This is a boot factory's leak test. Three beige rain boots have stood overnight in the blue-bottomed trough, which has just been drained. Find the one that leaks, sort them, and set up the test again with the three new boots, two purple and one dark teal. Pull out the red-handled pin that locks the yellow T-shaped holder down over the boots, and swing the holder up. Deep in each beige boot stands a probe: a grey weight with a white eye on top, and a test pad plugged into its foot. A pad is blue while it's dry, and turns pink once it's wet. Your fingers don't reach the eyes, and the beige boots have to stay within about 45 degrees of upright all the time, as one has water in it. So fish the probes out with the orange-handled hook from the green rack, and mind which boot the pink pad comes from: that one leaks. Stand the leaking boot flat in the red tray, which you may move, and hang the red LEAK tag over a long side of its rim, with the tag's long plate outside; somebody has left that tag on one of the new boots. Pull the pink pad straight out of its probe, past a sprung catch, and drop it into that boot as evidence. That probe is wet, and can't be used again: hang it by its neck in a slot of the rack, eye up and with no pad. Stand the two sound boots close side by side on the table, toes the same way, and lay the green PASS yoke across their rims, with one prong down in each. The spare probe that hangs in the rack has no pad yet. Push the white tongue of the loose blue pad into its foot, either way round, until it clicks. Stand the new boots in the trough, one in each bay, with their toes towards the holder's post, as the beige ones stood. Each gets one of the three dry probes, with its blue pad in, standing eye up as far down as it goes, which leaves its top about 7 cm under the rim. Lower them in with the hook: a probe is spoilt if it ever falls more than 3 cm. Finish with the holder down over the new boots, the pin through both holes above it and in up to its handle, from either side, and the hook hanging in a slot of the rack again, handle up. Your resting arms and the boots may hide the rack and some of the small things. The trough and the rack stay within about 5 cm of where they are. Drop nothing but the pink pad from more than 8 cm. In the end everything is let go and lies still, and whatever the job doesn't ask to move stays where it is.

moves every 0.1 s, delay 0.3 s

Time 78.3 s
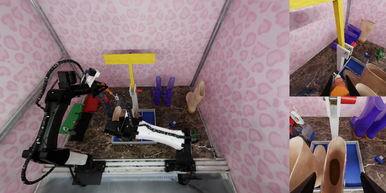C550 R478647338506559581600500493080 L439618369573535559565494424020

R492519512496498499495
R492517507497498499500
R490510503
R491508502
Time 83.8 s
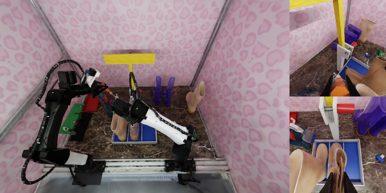C550 R481640346499570571600506496019 L439618369573535559565494424020

R516489497502493500490
R533484490500489499490
R548479484499485499490
R557477480497484499490
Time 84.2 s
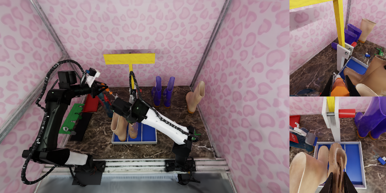C550 R480638347497568573600507497019 L439618369573535559565494424020

R559480479497483499490
R557487482496486499490
R554497485495489498490
R551502490494493497490
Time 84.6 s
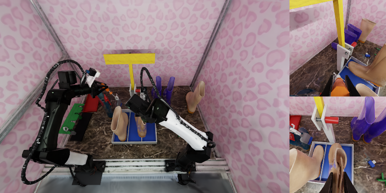C550 R497629345491566575600507506019 L439618369573535559565494424020

R548505493494495498490
R547505498494499500490
R545505502495501501490
R543504509497504502490
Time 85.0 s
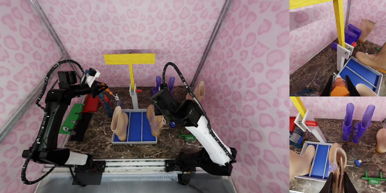C550 R520623344492565575600506506019 L439618369573535559565494424020

R541504516498505503490
R538503526499507503490
R535500537501508504490
R528500551503506504490
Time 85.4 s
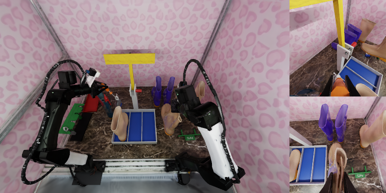C550 R544622346506566574599503489019 L439618369573535559565494424020

R524497562505504505490
R517497570507501505490
R512496573509499505490
R505500575509495505490
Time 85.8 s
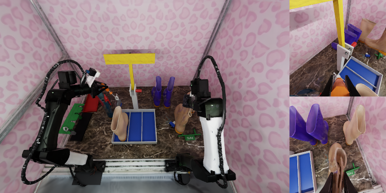C550 R564626353524570567595498468019 L439618369573535559565494424020

R501504575509493506490
R497508575508491506490
R495511574507489505490
R494513572506489505490
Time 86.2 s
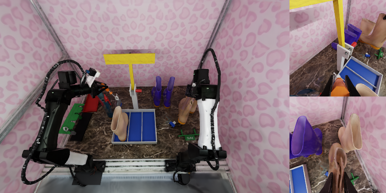C550 R573629372529570565592497461019 L439618369573535559565494424020

R494513571506489505490
R495512567506490505490
R494511563506490506490
R493506552506491506490
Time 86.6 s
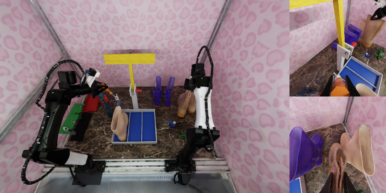C550 R577637393528571565593497464019 L439618369573535559565494424020

R491502542507491506490
R488497525506492505490
R486494514505492505490
R486492510505493506490
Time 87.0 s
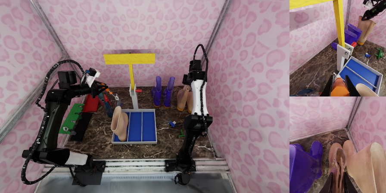C550 R579643410526571566594497466019 L439618369573535559565494424020

R486493509505493506490
R486497508503493506490
R485500508503493506490
R487500507503494506490
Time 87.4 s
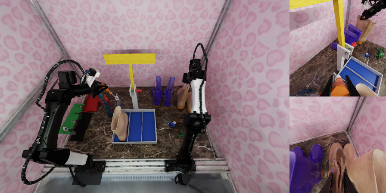C550 R580642413526569567594497467019 L439618369573535559565494424020

R489499506502495505490
R491499506502496504490
R494499505502497502490
R497498503
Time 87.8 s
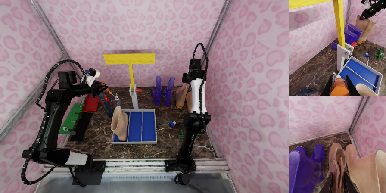C550 R578642414522569568595500470019 L439618369573535559565494424020

R499497502
R500498501
hold
R500499498
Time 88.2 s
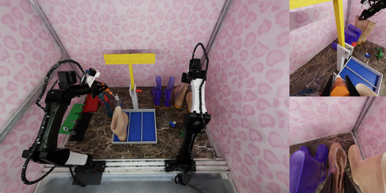C550 R576643415518569570596502472019 L439618369573535559565494424020

R500499497
R500498497
R500498497
R500496497
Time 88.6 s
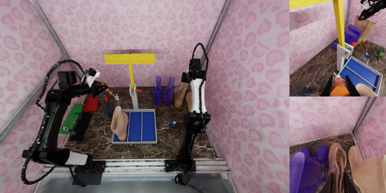C550 R576643416518569570596503473019 L439618369573535559565494424020

R500495498
R500495498
R507496499501501499490
R513497501502501499490
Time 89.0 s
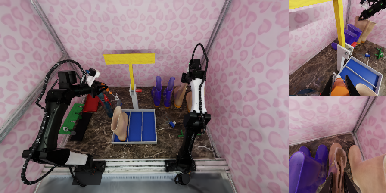C550 R576644416518569570596502473019 L439618369573535559565494424020

R518500502503501498490
R522502504504502498490
R517507504504502498490
R510508505505501498490
R503509504506500499490
R502509503506500499490
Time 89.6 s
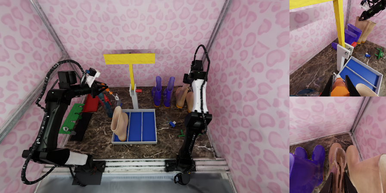C550 R581647416520570569596501471019 L439618369573535559565494424020

R501510500504500499490
R499511499502500500490
R499507500
R500505502
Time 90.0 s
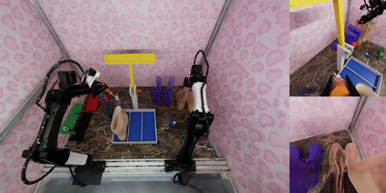C550 R583655415521570568595501470019 L439618369573535559565494424020

R500505502
R500505502
R500505502
R500505502
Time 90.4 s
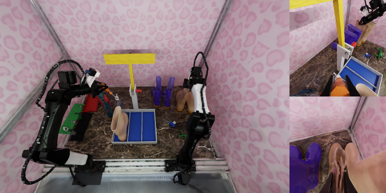C550 R583656414521569569595501470019 L439618369573535559565494424020

R499505502
R499504502
R500505502
R500504502
R500505502
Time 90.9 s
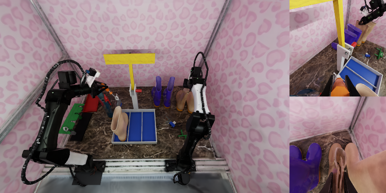C550 R583656414521569570595501470019 L439618369573535559565494424020

R500504501
R500505501
R500504501
R499504501
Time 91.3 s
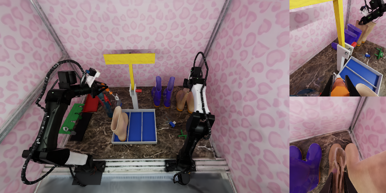C550 R583656414521568570595501470019 L439618369573535559565494424020

R500504501
R500504501
R500504501
R500504501
R500504500
R500504500
R499504500
R499504500
R500504500
R500504500
R500504500499500500540
R500504500499500500540
R501504499499500500538
R501507495497500500510
R500511491494500500505
R499512491494500500500
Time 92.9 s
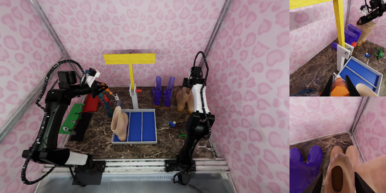C550 R583654416520566572596502471057 L439618369573535559565494424020

R499510491494500500500
R499509492495500500500
R500505494496500500500
R500503496
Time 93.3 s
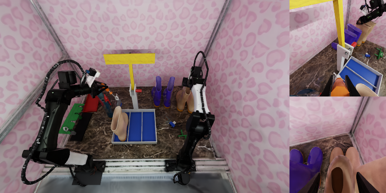C550 R583654416521565573596502471066 L439618369573535559565494424020

R500500498
hold
R498489490498501500500
R496480479496501501500
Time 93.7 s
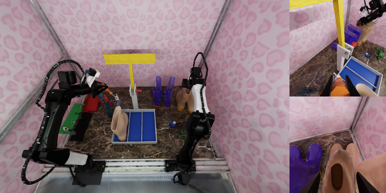C550 R583657414520569570596502471066 L439618369573535559565494424020

R494466475
R493455475501501500500
R477455478503500499500
R461460480504498499500
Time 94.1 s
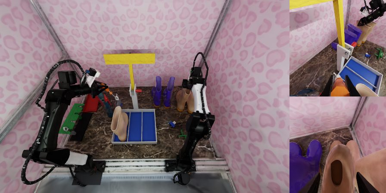C550 R582656412520572567596501471066 L439618369573535559565494424020

R439464482504496499508
R428464484504496499508
R425465485504495500510
R427467486504495501506
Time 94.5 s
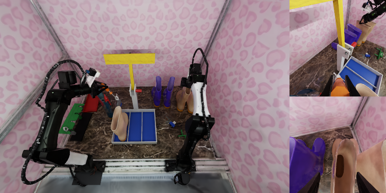C550 R574648408518572567597500474068 L439618369573535559565494424020

R431476486503495501506
R432486488501494500500
R442495492500495500500
R452496497501496501500
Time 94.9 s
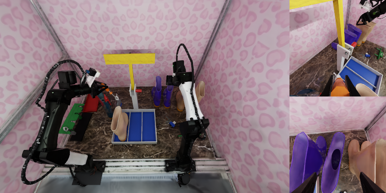C550 R546637404510569572599500486080 L439618369573535559565494424020

R476496499
R493494500
R503494500502503501500
R504494500502503501500
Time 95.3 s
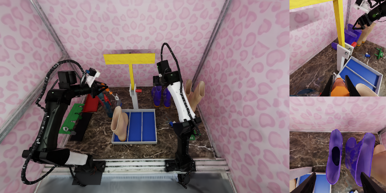C550 R523635402502569573600500497082 L439618369573535559565494424020

R503494500502503501500
R503494500502503501500
R503494500
R502494500
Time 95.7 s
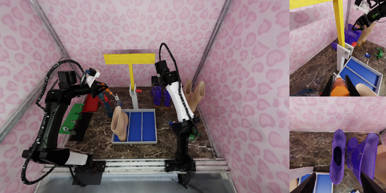C550 R522635402502569573600500497082 L439618369573535559565494424020

R501495500
R501497500
hold
hold
